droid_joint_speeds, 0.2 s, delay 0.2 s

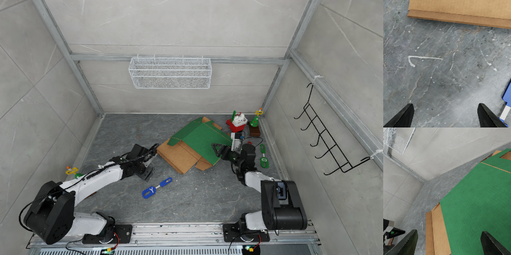R joints 0 82 27 39 -39 35, 368 -197 149, 74 63 -22, 33 -63 -70, 74. L joints -28 79 45 -30 -5 9, 279 170 64, 41 -13 -90, -56 -82 -13, 76. Camera -124 -42 876, 65 -2 -76, -1 -100 2

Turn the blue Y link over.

[0.43, -0.25, -0.24, 0.15, 0.33, 0.52, 0.22, -0.19, 0.24, 0.30, -0.35, 0.04, 0.04, 0.29]
